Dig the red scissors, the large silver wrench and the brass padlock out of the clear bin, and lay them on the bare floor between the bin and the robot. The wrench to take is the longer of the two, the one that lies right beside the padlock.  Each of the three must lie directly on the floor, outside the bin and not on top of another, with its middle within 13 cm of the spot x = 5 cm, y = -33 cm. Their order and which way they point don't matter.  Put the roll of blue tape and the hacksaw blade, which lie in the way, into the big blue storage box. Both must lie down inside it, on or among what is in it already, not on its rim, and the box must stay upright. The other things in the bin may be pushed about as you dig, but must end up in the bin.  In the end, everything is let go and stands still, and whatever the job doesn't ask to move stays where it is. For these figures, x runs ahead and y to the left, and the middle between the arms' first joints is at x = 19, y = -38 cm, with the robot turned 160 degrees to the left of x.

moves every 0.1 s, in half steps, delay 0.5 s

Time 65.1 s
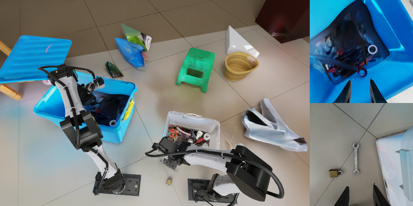C555 R521721308484596522548488587035 L420675365524593526570502428026

R528500626522474541510 L497512495495496497500
R517540597516476542514 L496512497495496497500
R507576567510476543510 L495512497495496497500
R496604518495478534508 L495512497495496497500
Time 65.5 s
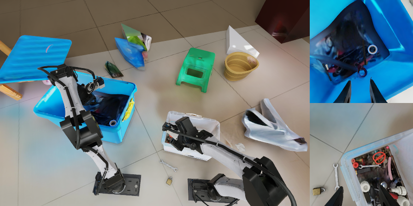C555 R526708332463585538555487583052 L420675365524593526570502428026

R496620481483484523500 L495512497496496497500
R494608470481488514500 L494512499
R498596477482492509500 L496512497495496497500
R503576484487496505500 L497512495495496497500
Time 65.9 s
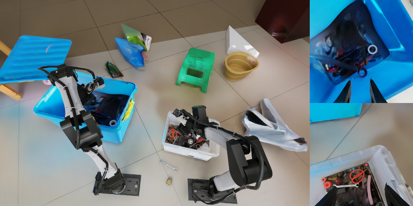C555 R533713356446570547553485583070 L420675365524593526570502428026

R505560495491498502500 L495512495495496497500
R505538503495500503500 L495512497495496497500
R505526507 L496512497495496497500
R505510507 L494512499
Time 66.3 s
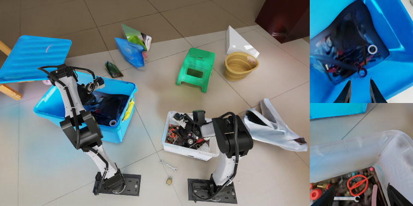C555 R532732357436566539548495587076 L420675365524593526570502428026

R505500505 L494512499
R505496505 L494512499
R505494505 L494512499
R505494505 L494512499
